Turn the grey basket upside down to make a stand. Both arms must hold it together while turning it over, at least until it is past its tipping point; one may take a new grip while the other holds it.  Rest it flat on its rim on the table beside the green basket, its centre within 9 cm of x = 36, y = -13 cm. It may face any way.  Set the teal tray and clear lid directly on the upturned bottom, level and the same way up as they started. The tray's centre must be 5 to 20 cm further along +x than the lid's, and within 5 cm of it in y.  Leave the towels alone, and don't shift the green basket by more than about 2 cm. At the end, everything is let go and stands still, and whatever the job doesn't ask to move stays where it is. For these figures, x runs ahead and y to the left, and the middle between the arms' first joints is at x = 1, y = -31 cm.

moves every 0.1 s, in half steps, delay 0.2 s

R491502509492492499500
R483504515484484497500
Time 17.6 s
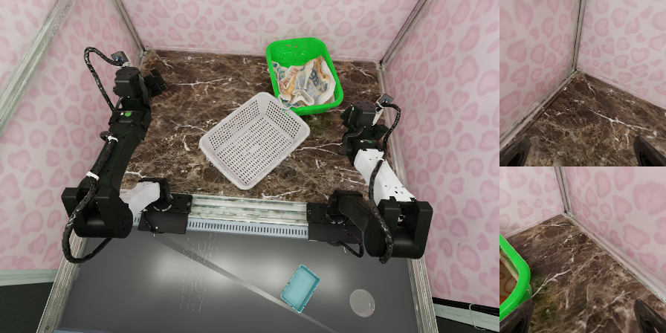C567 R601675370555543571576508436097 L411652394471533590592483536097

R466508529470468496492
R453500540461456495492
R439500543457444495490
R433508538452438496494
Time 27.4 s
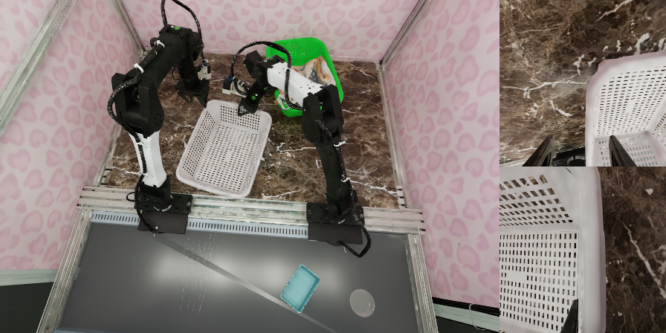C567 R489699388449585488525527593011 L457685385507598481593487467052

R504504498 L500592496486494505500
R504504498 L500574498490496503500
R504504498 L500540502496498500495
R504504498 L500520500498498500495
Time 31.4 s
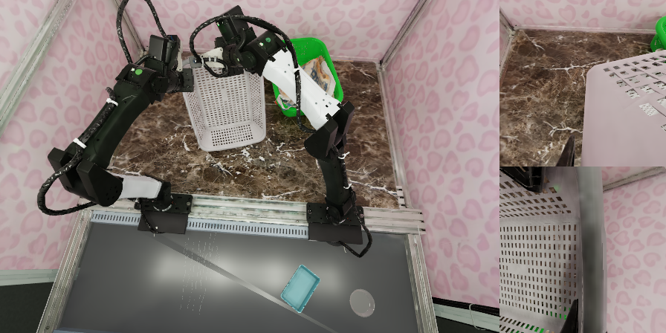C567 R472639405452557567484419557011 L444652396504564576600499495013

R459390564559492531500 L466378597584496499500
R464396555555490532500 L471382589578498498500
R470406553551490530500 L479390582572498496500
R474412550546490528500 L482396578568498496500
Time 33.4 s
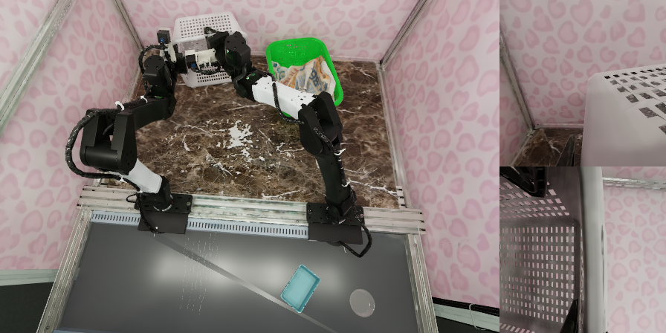C567 R465636421446492584499400490012 L436647422502495600600509498013

R507500409531492510500 L496508422518492499500
R508504405531492512500 L493510420520490496500
R508512403531492512500 L493514418520490496500
R508520403529490510500 L493518418520490496500
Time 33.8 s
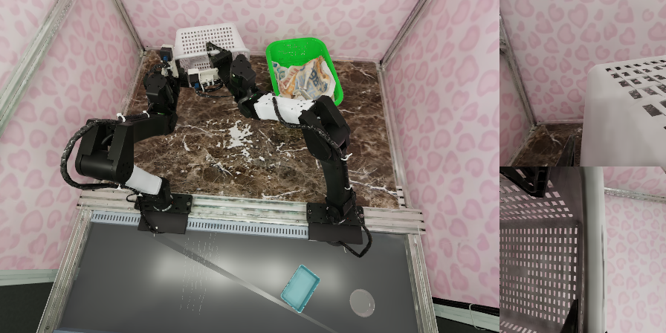C567 R466641409446482582499402478011 L437652411502491600599511499013

R505520415525490508500 L494516428518492497500
R502520428518490505500 L493512440516494497500
R498514448512490503500 L494504456514494495500
R497512460510490503500 L497502468512496495500
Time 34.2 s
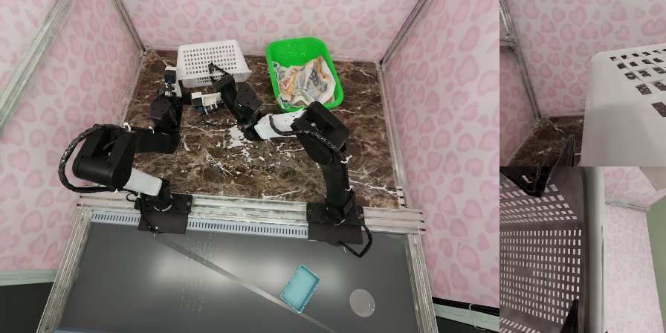C567 R468649395445473579500405468011 L438660400501488599599514500013

R496502474508490503500 L494492480512496495500
R495496482506490503500 L493484487510496495500
R493490489506490505500 L493480491510496495500
R493490489506490503500 L493480491510496495500
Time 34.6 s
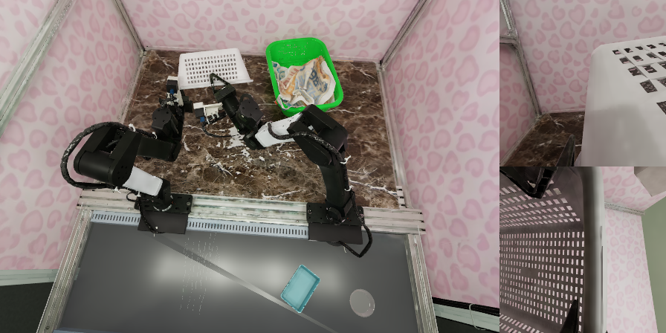C567 R468651392445472579499406466011 L439662397501487599599514501013

R493490489506490503500 L493480491510496495500
R493490489506490503500 L491480491510496495500
R491490491506490505500 L491478493510496495500
R491490491504490506500 L491478493510496495500
R491490489504490506500 L493478493510496495500
R491488491504490504500 L493478493510496495500
R491490491504490504500 L491478493510496495500
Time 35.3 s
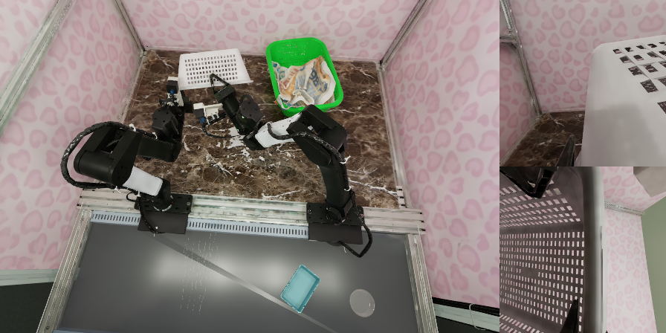C567 R468651392445472579499406466011 L439662397501487599599514501013

R493488491504490506500 L491478493510496495500
R493488491504490506500 L493478493510496495500
R491488491504490504500 L493478493510496495532
R491490491504490504500 L493478493510496495532
R493488491504490506500 L493476491512498495520
R493488493504490506500 L495472490512498495500
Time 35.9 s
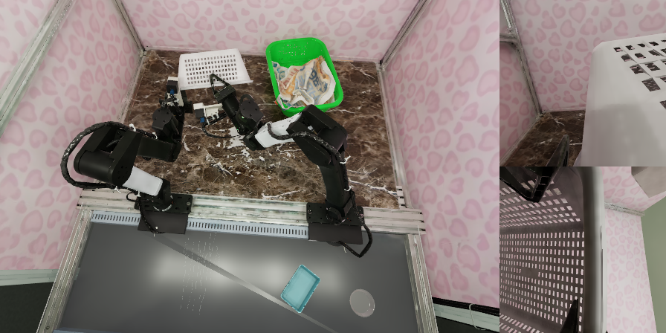C567 R468651392445472579499406466011 L438663397500488599599514501043

R493490493504490506500 L495472490514498495500
R493488493504490506500 L495470492514498495500
R493488493504490506500 L496482476502500494507
R495488492504490506500 L495492458489500493507
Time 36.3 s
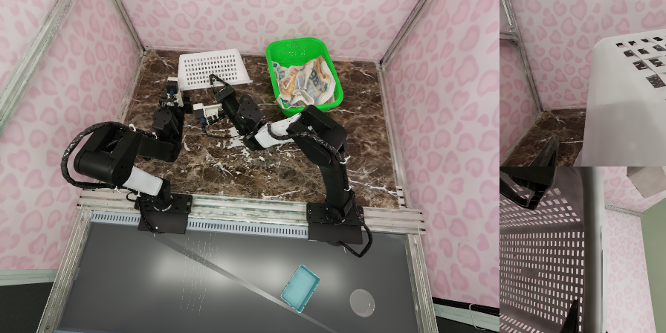C567 R468651391445472579499406465011 L438663397499489599599514502044

R495488492504490506500 L493506440475500492512
R495488492504490506500 L490520433465498491508
R495488492504490506500 L486552429449498492514
R495488492504490506500 L482580425433498495510
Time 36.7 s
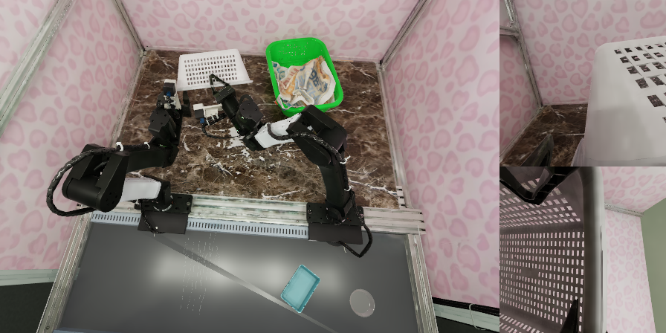C567 R468651391445472579499406465011 L437660390500494600600509500058

R494492498492490505500 L447566438429498496509
R494494504482492505500 L416534451434498497500
R496500502460492501517 L397492464439498495500
R498504500440494499517 L409472467443508493500
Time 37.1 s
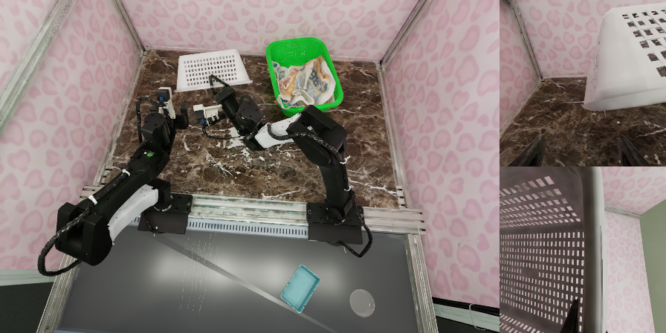C567 R468652391444472578499406466011 L429667380496523597600507502070

R505514467438496501540 L456456478447518492508
R515514435447500508532 L489446487449524492508
R519540414461502511521 L523432490467526495505
R519562414475504512505 L527420490484522497500
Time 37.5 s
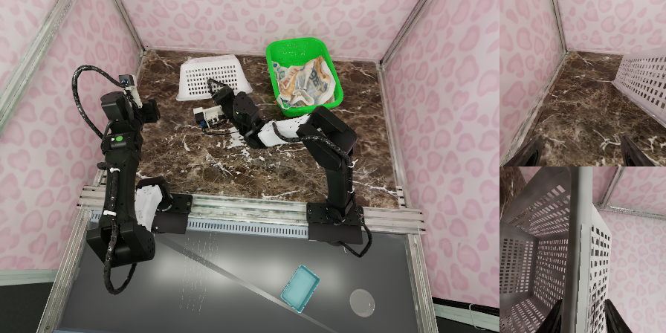C567 R467661387440501580491401494057 L412660378492550586600503508077

R520560426485508517500 L549424484494524500500
R521546438494510525500 L569422488496530500500
R522558452494512525500 L591428489496540500500
R521578458490514521500 L601432486494542500500
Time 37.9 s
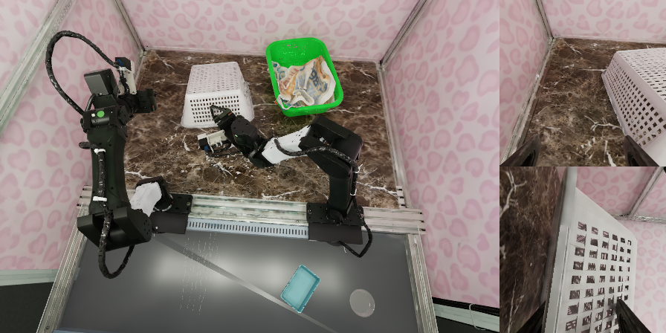C567 R468678371438514577487401508063 L418651377503560580600500497078

R519592466487514517500 L604438475494544502495
R520596472483516515500 L604440469494544502495
R511558487490514523500 L597444462494542502494
R500518496495512533500 L591446456494540502500
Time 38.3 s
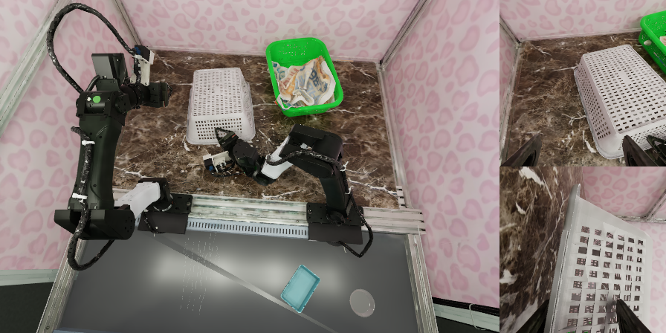C567 R472705361442527576479404519063 L438643373525567570595498469073

R493480507501510536500 L586448447494540504500
R493490507498508528500 L583450441494540504500
R494494497482506520500 L577452434494540504495
R495498488467506513500 L572454428494540504495
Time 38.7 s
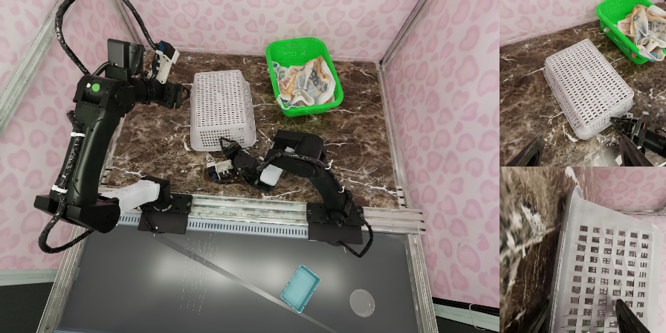C567 R473707361443522579488402518062 L452638366538571559586497449071

R496500474454504508500 L568458422497540506495
R497498462446502504500 L564460419497542506500
R498476448444502505500 L557464413498542506500
R501456438442502503500 L551464414498542504500
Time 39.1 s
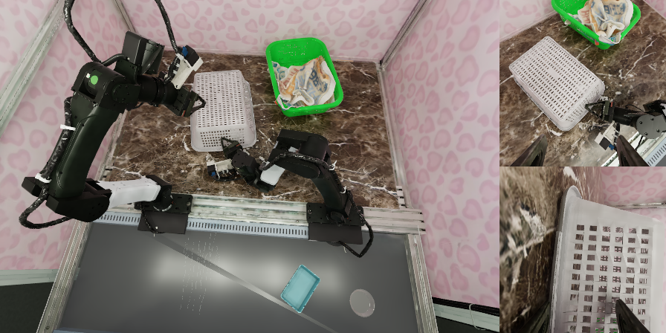C567 R474708357445536575488408536061 L467633351549577541567496426065

R506428449452506496500 L545468408500544504495
R509408465461506487500 L541468406502544502495
R523410442466498475500 L536472405504546502494
R543426408465486461500 L532474405504544500500
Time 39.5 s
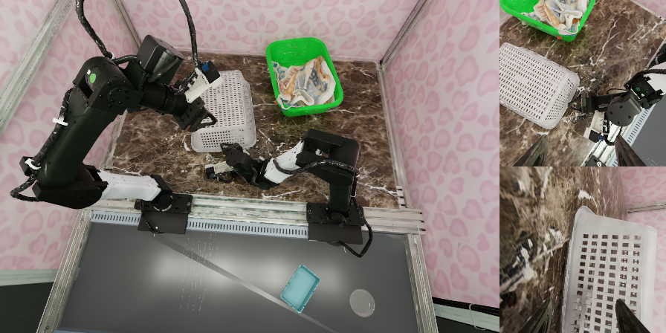C567 R474699350447554565482418554061 L476630335555580523544496410060

R565456366464474451500 L528476405506544498495
R578474347464466447500 L524478406506544496500
R598484346466464447505 L520478406505544492495
R610484353466464447505 L520478406505544490500
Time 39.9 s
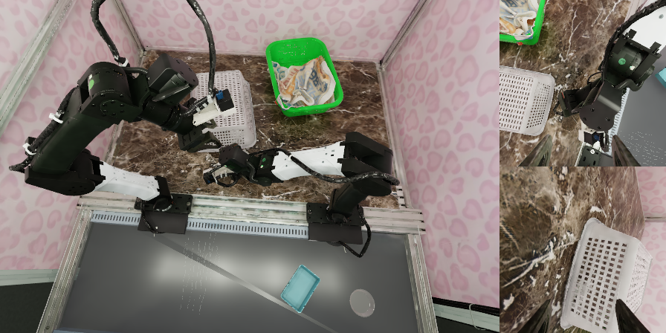C567 R479692333452572550460431560061 L481629318557582508519497402055

R621476362470466450505 L529480407505542490500
R626470369470468452500 L539484407503542488500
R630468369472464456500 L553490411503536488500
R630470369471462458500 L565490412503532484500
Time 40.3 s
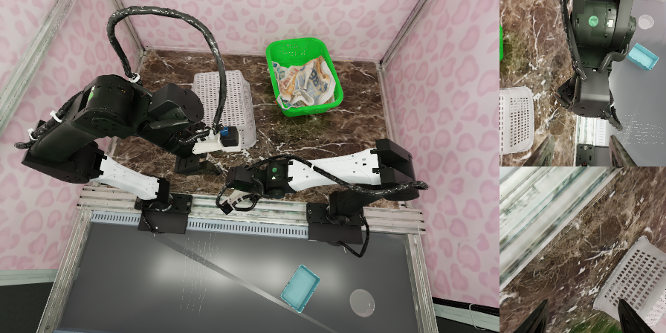C567 R497691307467591527427458554068 L483630299555583491488498401052

R623474364469456464506 L575496414501526482495
R617478358467452467506 L581502415499522482495
R607482355466448473507 L584510417499518482495
R602488351464446475500 L586512417497518482500
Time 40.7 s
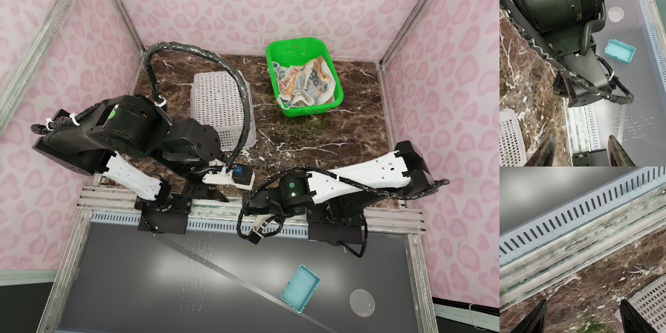C567 R512689288479597509410477537073 L490633286553583483472499404048

R598492353462446479506 L586516417496516480500
R596498354460446479500 L587516417496514480500
R599500357458446481506 L585522415494512480500
R597498358456446481500 L585524415494510480500
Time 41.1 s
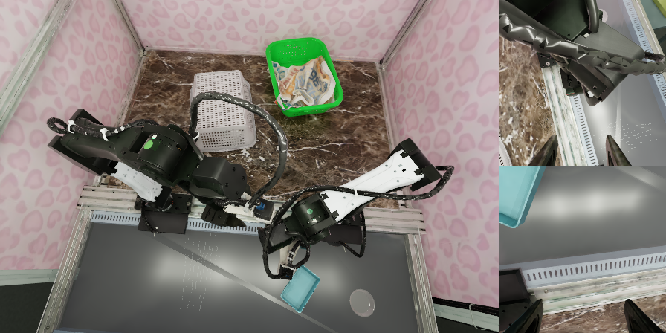C567 R526690264490599489401491506080 L500640273551583478462499408046

R601494361455446484505 L584530419494508480500
R607492363453446484500 L582530419492508481500
R620490376454444480505 L578534419492508481500
R629488385456444476500 L576538418492508481500
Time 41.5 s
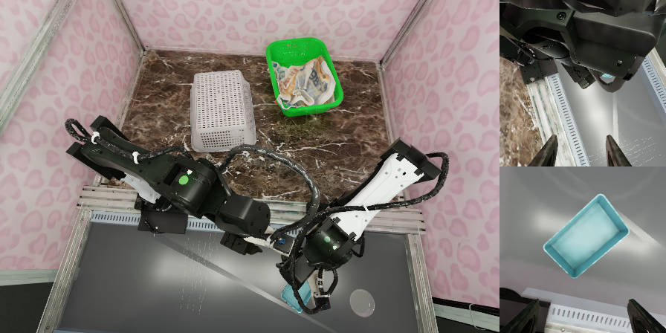C567 R542692244506595471404498474086 L510649261551582475455500411046

R638486400458444473506 L569542414492508481500
R649484412460442471500 L567544414492508481500
R647486432462444471505 L561548415492506481500
R640486444465448469500 L557548417490506481500
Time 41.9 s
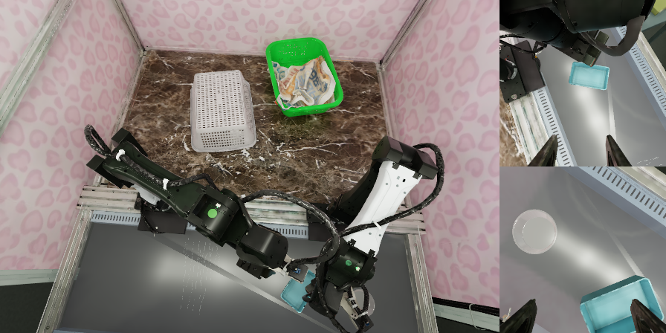C567 R564694229528588462418501443093 L517661249550582472450500413046

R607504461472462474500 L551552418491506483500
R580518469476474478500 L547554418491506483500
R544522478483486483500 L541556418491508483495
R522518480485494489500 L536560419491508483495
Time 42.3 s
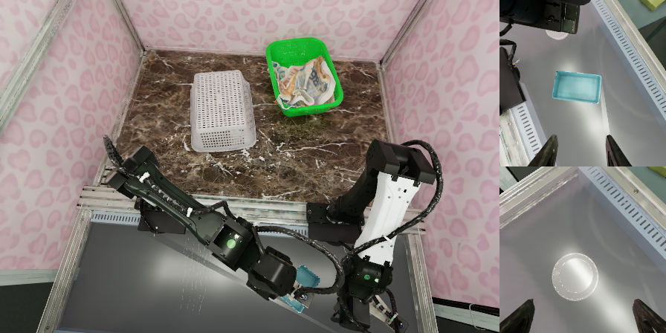C567 R582698225547580463434503425095 L522674237549581469446500416046

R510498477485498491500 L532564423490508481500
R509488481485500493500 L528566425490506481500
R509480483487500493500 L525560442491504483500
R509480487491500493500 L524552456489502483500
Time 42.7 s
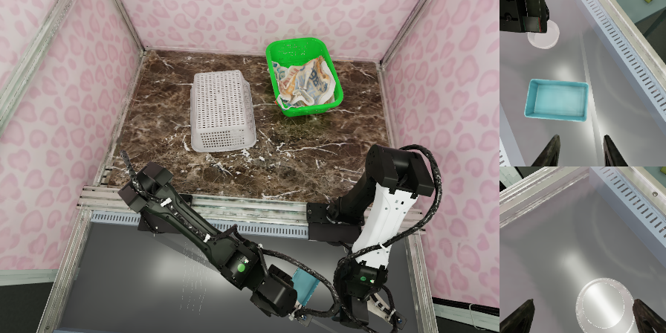C567 R584703224549578461436502423095 L523689227548581467442501419041

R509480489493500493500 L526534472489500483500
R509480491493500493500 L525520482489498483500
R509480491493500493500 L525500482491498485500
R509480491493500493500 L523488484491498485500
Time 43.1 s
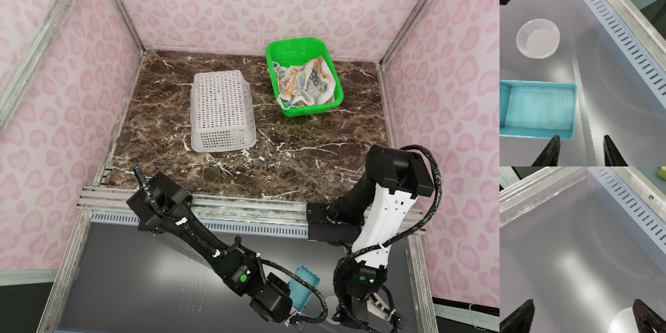C567 R584703224549578460436501423095 L523701224549580465441501420041

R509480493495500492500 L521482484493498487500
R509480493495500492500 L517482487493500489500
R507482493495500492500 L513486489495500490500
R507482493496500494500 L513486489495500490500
